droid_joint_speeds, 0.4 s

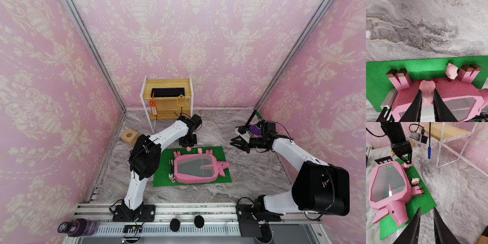R joints -10 87 54 -36 -55 -64, 325 -226 154, 35 77 -54, 90 -43 -2, 25. L joints -38 122 103 -66 2 -40, 336 30 90, 6 -8 -100, 2 -100 8, 20. Camera -51 64 797, 63 0 -77, 0 -100 0

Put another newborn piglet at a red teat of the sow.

[0.00, 0.00, 0.00, 0.00, 0.00, 0.00, 0.73, -0.08, 0.26, 0.32, -0.07, -0.02, -0.07, 0.81]
